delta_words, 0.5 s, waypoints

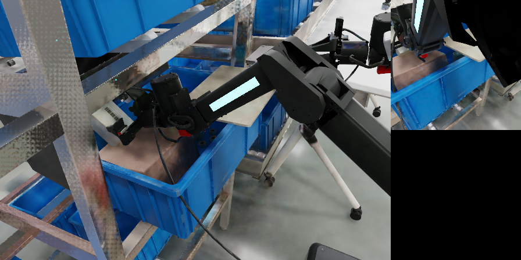R 278 344 753, -92 15 36, -14 -99 7, 12. L -183 472 635, -83 38 42, -45 1 -89, 86. Camera 610, 0 62 78, 100 0 0

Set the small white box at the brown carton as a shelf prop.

R right 0 tipaway 0 close 12 L left 2 down 6 away 1 tipnear 1 open 1
